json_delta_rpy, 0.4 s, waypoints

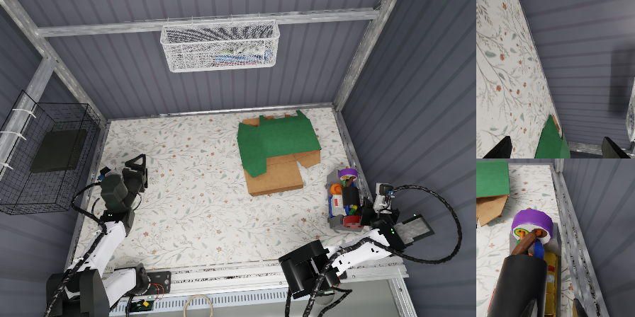R 183 -487 165, 85 -17 -50, -15 -99 7, 28. L 376 282 184, 95 -18 -26, 22 -22 95, 72. Camera -87 -37 962, 51 -2 -86, -7 -100 -1

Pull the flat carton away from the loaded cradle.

{"right": {"position": {"x": -14.1, "y": 12.9, "z": 20.1}, "rotation": {"roll": 2.1, "pitch": 4.1, "yaw": -0.5}}, "left": {"position": {"x": 0.0, "y": -0.3, "z": 0.2}, "rotation": {"roll": -0.1, "pitch": 0.0, "yaw": -0.1}}}
